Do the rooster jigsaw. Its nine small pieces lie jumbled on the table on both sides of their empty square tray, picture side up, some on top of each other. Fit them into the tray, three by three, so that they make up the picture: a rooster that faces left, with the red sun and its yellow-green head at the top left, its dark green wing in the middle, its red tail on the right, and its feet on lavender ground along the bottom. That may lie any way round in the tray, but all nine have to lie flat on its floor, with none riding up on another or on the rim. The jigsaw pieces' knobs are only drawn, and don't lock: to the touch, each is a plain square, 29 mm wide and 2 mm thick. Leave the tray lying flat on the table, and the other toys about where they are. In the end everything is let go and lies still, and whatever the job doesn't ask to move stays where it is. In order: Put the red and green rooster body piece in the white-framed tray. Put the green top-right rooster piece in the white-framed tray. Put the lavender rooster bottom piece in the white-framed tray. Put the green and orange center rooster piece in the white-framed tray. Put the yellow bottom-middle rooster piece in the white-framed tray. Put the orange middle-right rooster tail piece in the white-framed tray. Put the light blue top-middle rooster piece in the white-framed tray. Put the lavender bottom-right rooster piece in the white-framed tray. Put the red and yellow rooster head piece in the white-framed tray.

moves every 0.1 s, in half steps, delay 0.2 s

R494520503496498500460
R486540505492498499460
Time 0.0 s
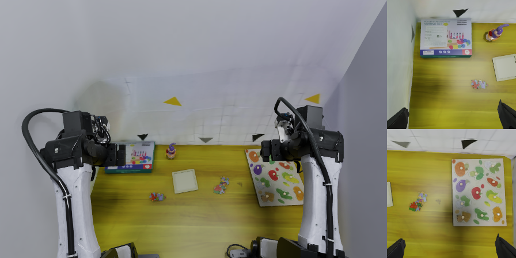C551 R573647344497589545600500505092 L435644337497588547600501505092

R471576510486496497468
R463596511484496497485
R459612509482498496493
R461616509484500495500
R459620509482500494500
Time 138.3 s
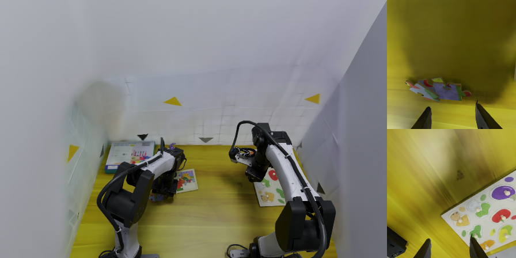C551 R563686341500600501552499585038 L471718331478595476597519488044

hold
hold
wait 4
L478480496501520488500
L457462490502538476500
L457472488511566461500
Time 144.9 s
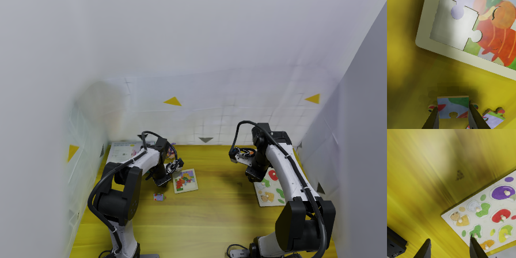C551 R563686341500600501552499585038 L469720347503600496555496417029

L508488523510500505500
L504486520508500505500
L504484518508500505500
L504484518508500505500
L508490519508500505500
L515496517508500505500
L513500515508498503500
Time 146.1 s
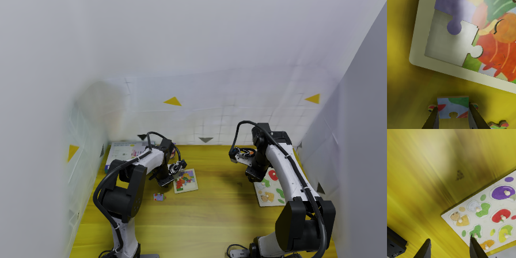C551 R563686341500600501552499585038 L471722348500600497553497415029

L501498506
L501498506
L501498506
L502498504
L502498504
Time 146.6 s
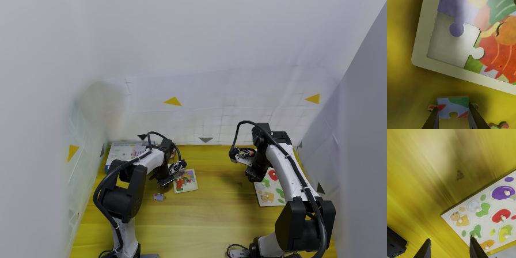C551 R563686341500600501552499585038 L472722348500600498554498416029

L502498504
L502498504
L502498504
L502498504
L502498504
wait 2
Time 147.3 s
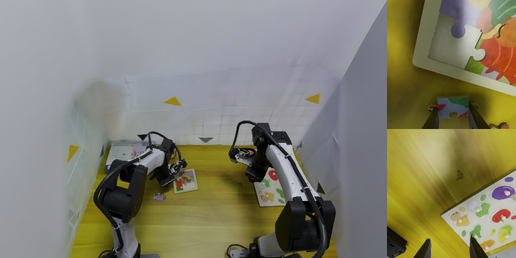C551 R563686341500600501552499585038 L472722349499600498555499416029

hold
L500498500502500500514
L500498500502500500510
hold
hold
hold
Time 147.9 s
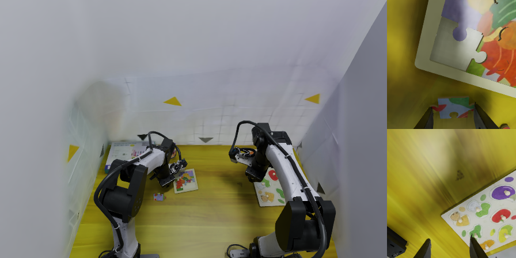C551 R563686341500600501552499585038 L472722349499600499555499416039

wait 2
L505476514506500499500
L509454533512500497500
L507440509510454495505
L502434474504408494505
L495452437499380494500
L489478415495370494500
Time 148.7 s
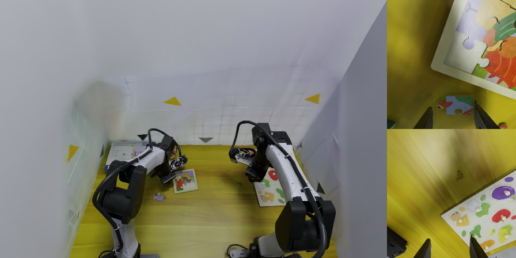C551 R563686341500600501552499585038 L473718351500600503562502422042

L481504446490378497500
L477512490488386499500
L475510536488396499500
L474508564488404501500
L481508553492410499500
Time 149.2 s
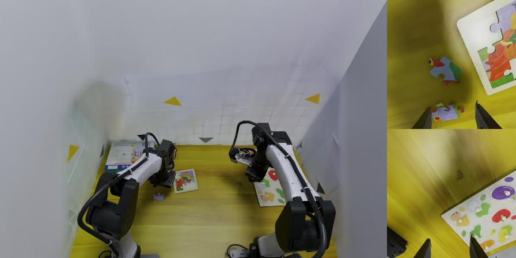C551 R563686341500600501552499585038 L473714344501600501598499481043

L492512525496416500500
L498516504496424500500
L500520498496430500500
L500524498496444500500
L499526494496456502500
